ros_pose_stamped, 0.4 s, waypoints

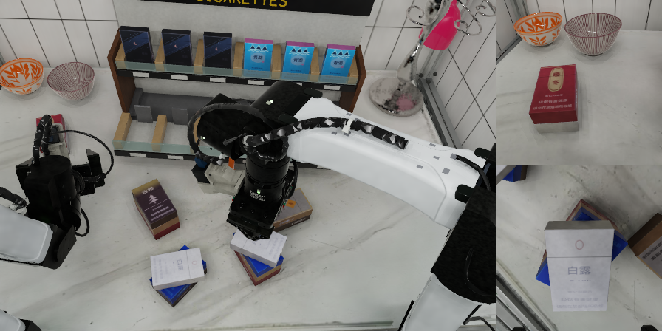R 199 -60 164, 1 0 -100, 90 -44 1, 64. L 375 312 102, 92 28 -29, 26 -96 -10, 92. Camera -120 3 742, 59 -7 -80, -5 -100 5
right_pose: {position: {x: 0.1988, y: -0.0596, z: 0.1638}, orientation: {x: 0.850, y: 0.527, z: 0.002, w: 0.004}}
right_gripper: {position: 0.0639}
left_pose: {position: {x: 0.3745, y: 0.3117, z: 0.1017}, orientation: {x: -0.799, y: -0.078, z: -0.585, w: 0.118}}
left_gripper: {position: 0.0922}

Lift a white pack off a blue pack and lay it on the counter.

right_pose: {position: {x: 0.2095, y: -0.0451, z: 0.1638}, orientation: {x: 0.848, y: 0.526, z: 0.057, w: -0.030}}
right_gripper: {position: 0.0840}
left_pose: {position: {x: 0.3745, y: 0.3118, z: 0.1018}, orientation: {x: -0.799, y: -0.078, z: -0.585, w: 0.118}}
